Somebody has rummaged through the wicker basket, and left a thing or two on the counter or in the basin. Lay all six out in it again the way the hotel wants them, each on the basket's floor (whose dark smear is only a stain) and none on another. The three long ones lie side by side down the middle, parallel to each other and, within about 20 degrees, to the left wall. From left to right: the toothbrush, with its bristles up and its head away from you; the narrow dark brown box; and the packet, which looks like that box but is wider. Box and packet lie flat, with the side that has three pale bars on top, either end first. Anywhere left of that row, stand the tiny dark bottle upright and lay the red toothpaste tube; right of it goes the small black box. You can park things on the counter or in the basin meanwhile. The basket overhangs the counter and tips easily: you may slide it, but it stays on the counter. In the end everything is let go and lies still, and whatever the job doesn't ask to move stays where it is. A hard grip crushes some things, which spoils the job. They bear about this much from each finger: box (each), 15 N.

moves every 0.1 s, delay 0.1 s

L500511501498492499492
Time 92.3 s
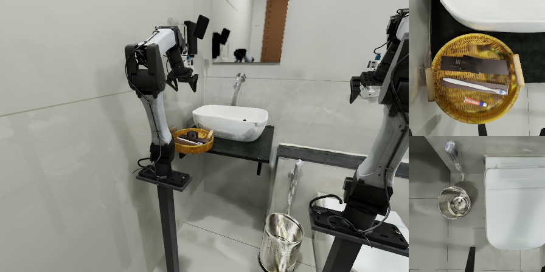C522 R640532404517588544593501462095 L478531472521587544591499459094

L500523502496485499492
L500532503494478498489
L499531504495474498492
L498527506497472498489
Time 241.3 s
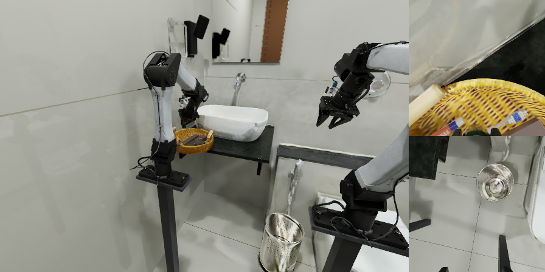C522 R606553403494591542596516478040 L471582495462579547584508554023

L498523517511495498500
L500521519511496498500
L500519518511496498500
L500516518510496498500
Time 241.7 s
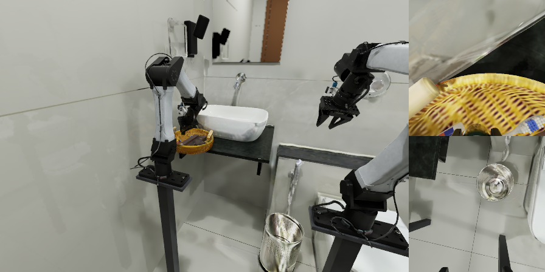C522 R606553403494591542596516478040 L470591494461579547583508556023

L500511518510496498500
L500508517510496498500
L499507515509496499500
L499507514508497499500
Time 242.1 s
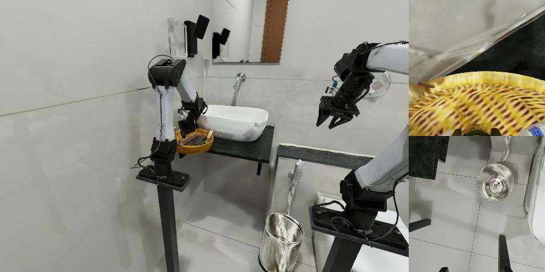C522 R606553403494591542596516478040 L470596495461579548582506557023

L499507513508497499500
L499507512508497499500
L499506512507497499500
L499503512507497499500
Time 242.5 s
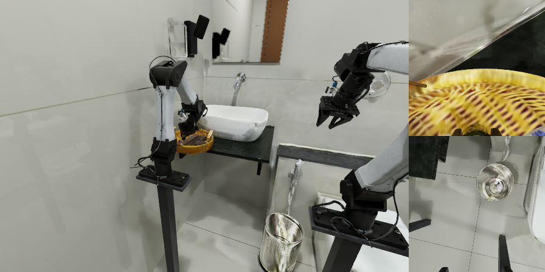C522 R606553403494591542596516478040 L470599495461578549582505557023

L499500512507497499500
L499499512507497499500
L498499511507497499500
L498499511507497499500
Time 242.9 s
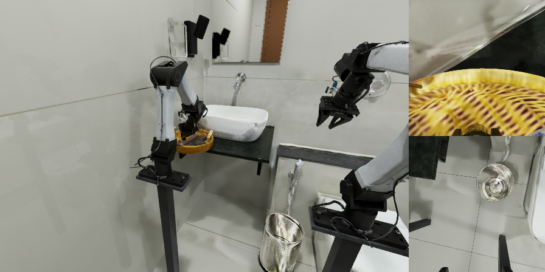C522 R606553403494591542596516478040 L470600496461578549582505557023

L498499510506497500500
L499499508505498500500
L500498505503499500500
L501498503
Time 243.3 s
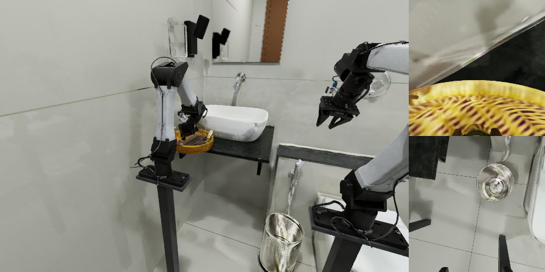C522 R606553403494591542596516478040 L469600498460576552581502559023

hold
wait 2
L500501500
L500502500
L500502500500500500515
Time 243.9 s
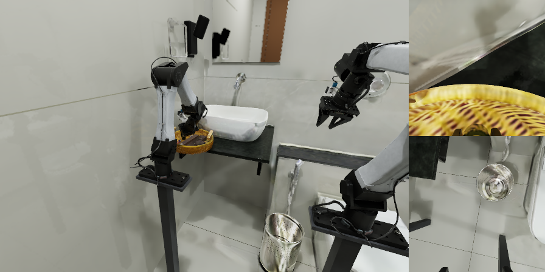C522 R606553403494591542596516478040 L469599498460575552581501559023

L500502500500500500515
L500502500500500500509
L500502499
L500502499
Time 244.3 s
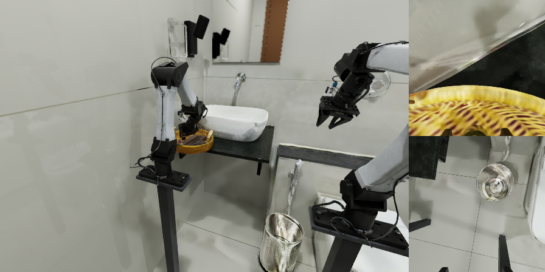C522 R606553403494591542596516478040 L470600499460575553581501559037

L500502498
L500485499
L500468499
L501453498499502500500
L503439499501504498500
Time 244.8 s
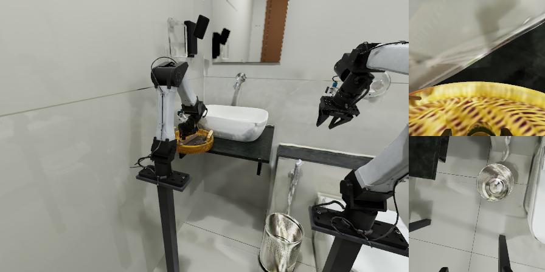C522 R606553403494591542596516478040 L469598498459576551581503559037

L505445493498510498500
L506459485493517499500
L508472479489523499500
L510476477488526499500
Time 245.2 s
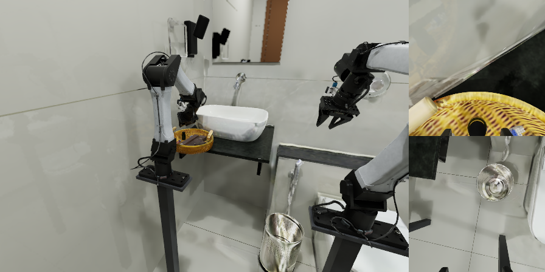C522 R606553403494591542596516478040 L470582497464576555584501553037

L513476477489528498500
L514476476489529498500
L515477476488530498500
L515477477489530498500
